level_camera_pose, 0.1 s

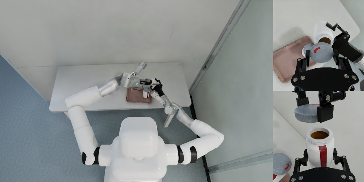R 159 1072 716, -43 -4 90, 67 -69 28, 53. L 92 1003 675, 53 71 46, 81 -26 -52, 50. Camera 1257, 2 86 51, 100 -2 0
R540768429457496590567431528053 L523751419553571546581474448050

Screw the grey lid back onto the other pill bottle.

R540768429457496590567431528012 L525751420553571547582472449009
